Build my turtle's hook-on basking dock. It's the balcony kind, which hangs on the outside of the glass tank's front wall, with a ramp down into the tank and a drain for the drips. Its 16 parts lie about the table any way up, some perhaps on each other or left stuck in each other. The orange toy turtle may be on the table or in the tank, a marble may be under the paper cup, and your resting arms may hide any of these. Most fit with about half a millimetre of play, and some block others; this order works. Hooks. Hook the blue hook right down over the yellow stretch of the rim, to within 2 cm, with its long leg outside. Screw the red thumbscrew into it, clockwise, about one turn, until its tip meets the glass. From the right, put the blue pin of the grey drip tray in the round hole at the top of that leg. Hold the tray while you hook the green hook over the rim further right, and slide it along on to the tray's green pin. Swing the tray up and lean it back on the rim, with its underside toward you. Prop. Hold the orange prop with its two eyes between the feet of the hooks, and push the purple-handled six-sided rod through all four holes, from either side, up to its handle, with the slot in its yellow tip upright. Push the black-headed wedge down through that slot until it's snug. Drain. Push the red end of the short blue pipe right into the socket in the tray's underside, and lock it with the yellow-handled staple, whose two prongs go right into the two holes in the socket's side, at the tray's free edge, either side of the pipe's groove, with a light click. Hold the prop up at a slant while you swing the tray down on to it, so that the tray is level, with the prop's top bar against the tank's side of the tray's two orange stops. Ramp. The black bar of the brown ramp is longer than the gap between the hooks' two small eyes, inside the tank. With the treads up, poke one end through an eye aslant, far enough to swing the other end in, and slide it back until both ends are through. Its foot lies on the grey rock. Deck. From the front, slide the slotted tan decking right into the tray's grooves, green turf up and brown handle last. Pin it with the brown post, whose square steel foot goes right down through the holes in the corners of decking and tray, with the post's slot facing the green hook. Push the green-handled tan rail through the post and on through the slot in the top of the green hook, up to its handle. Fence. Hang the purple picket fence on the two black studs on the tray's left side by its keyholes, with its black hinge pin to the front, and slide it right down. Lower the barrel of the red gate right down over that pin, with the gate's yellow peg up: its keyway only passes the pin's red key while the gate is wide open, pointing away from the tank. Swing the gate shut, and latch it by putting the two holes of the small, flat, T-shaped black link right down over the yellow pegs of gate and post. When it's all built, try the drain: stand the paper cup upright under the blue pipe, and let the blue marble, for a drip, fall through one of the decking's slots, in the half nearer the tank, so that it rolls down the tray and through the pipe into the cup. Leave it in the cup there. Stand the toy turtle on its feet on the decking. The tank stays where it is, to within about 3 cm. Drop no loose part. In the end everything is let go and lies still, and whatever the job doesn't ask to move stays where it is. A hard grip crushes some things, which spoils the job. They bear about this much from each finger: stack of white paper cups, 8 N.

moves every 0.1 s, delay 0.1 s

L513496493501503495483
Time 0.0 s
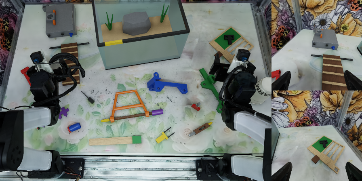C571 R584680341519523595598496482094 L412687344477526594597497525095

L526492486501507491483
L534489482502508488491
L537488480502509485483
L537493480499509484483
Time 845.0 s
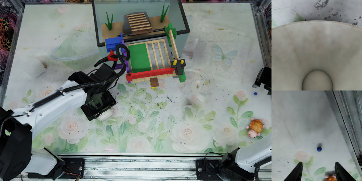C571 R617699314500600501586501450057 L463702297505600501584495554069

L498491518523508500500
L500492521525509500500
L501490524526509500500
L502489526528510500500
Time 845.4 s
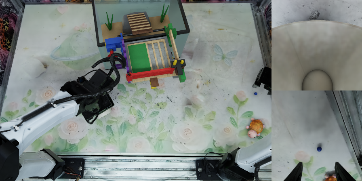C571 R617699314500600501586501450057 L461702299506598518588486546069

L503487527528510501500
L504487527528510502500
L505485527528510503500
L506485527528510504500
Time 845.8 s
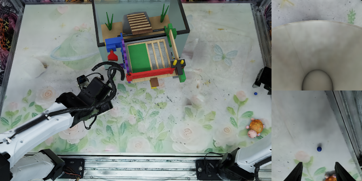C571 R617699314500600501586501450057 L461703302508593537592479533069

L507484526528510505500
L508484525527511506500
L511483523527511506500
L514483522527511506500
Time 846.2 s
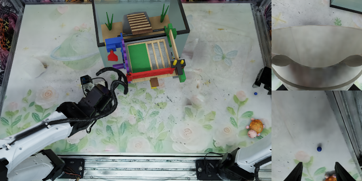C571 R617699314500600501586501450057 L462703306508585553597480517069

L519482520527511505500
L522482518527511504500
L526482517526511503500
L529483516526511502500
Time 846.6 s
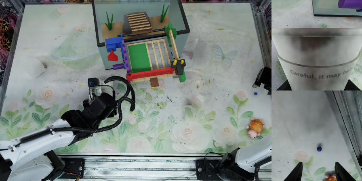C571 R617699314500600501586501450057 L467703307512573567599485499069

L534484514526511500500
L537483512526512498500
L541483511526512497500
L544480510526512495500
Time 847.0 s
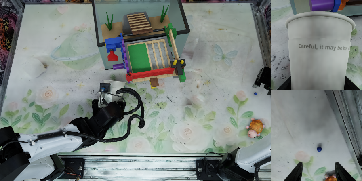C571 R617699314500600501586501450057 L475705308520561577598491482068

L548478510527511493500
L550476509527511491500
L551474508527510490500
L548472507525509490500
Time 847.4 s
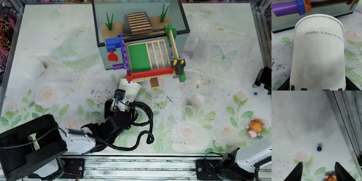C571 R617699314500600501586501450057 L488709307531547582594497466068

L538467508521505489500
L535465509520504487500
L531468507517503488500
L528475504515503490500
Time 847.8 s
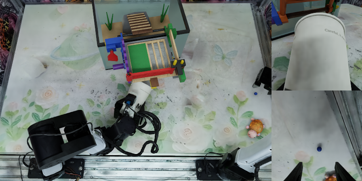C571 R617699314500600501586501450057 L497707308539535585591499458068

L522476503512501491500
L519476504511501491500
L516478503510500492500
L516481503509500493500
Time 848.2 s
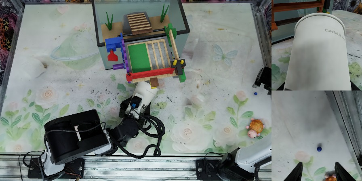C571 R617699314500600501586501450057 L502706308543528586589501455068

L516482501509501493500
L516482501509501493500
L515483501508501493500
L512483501507500493500
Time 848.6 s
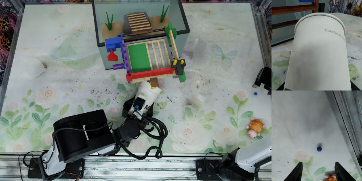C571 R617699314500600501586501450057 L505707308545524586588503453068

L510482502506499492500
L507483501505499493500
L506484501504499493500
L506484501504499493500
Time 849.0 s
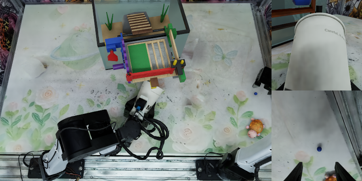C571 R617699314500600501586501450057 L506706308545522586588503453068

L505485501504499494500
L505487501503499494500
L503491501502499496500
L501495501
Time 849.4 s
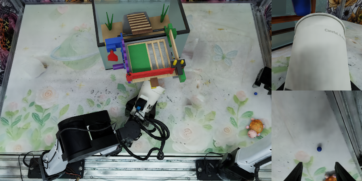C571 R617699314500600501586501450057 L507703308546517587589500454068

hold
hold
hold
hold
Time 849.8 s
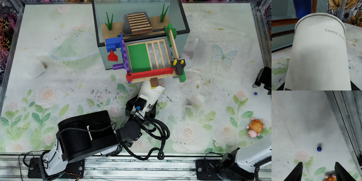C571 R617699314500600501586501450057 L507702308545516588589499454068

L498501494
L496501489
L497502483498502502500
L497503481496503503500
L500503479493504504500
L503502477491505504500
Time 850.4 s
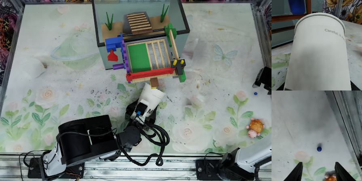C571 R617699314500600501586501450057 L508703302548520585587500451068

L505506475489506506500
L504512474487506509500
L503516473487507510500
L504517473486507511500
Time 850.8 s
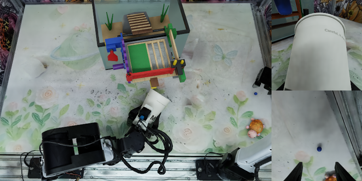C571 R617699314500600501586501450057 L510702294553529580584499445068

L503514480489506508500
L503512483490505507500
L502511485491505506500
L503508486493504505500
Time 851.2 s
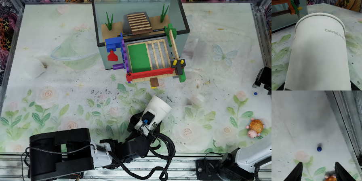C571 R617699314500600501586501450057 L511705289554539575581501441068

L504505487494504503500
L503504488494503502500
L503503489494503501500
L503502490495503501500
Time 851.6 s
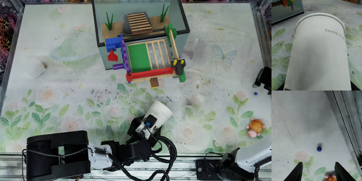C571 R617699314500600501586501450057 L512707285554544571579502439068

L504502490495503501500
L504502490495503501500
L504500492496502500500
L503498494496502500500
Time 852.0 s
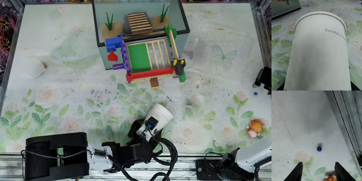C571 R617699314500600501586501450057 L512709283555547569578502437068

L502498496497501499500
L502497497
L502497498
L502497498
